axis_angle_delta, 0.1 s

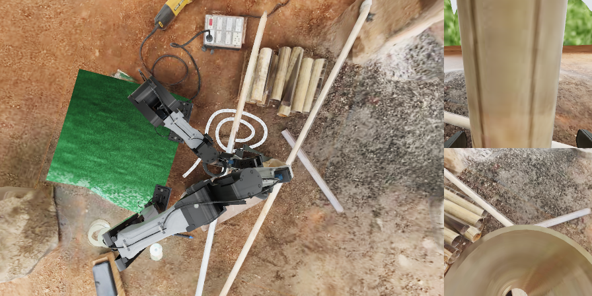R 397 99 450, 73 42 -54, 48 -87 -3, 57. L 383 94 338, 99 5 13, 5 -100 -1, 92. Camera 244 98 957, -1 5 -100, 97 24 0

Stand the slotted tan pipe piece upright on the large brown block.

right position: 0.2 -0.5 0.2; rotation: -0.19 -0.31 -0.93 0.8; gripper: 1.7
left position: -2.7 0.2 0.2; rotation: -0.36 0.63 -0.69 0.6; gripper: 9.1
